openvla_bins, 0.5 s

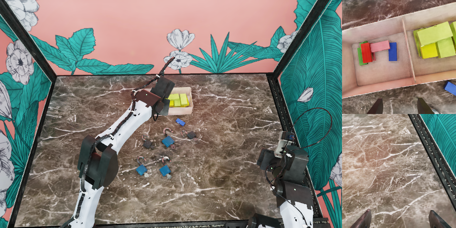R 375 145 820, 20 -29 94, 96 24 -13, 68. L -61 -33 953, -3 -1 100, 99 15 3, 40. Camera 920, 0 -49 -87

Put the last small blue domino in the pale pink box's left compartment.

128 128 128 128 128 128 192 165 154 146 116 155 171 173
